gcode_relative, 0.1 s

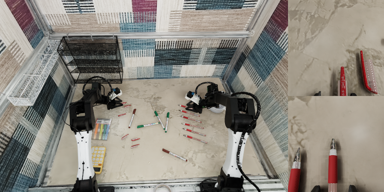R 483 -244 13, 29 68 -67, 92 -39 0, 32. L 535 209 13, 20 -80 -57, -97 -25 1, 31. Camera -113 56 880, 63 -1 -78, -3 -100 -1

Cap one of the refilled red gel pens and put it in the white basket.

T1 G91 G1 X0.5 Y0.0 Z4.1 A0.0 B0.0 C0.0 S32.4
T2 G91 G1 X0.5 Y-0.2 Z4.0 A-0.2 B-0.1 C0.0 S31.7
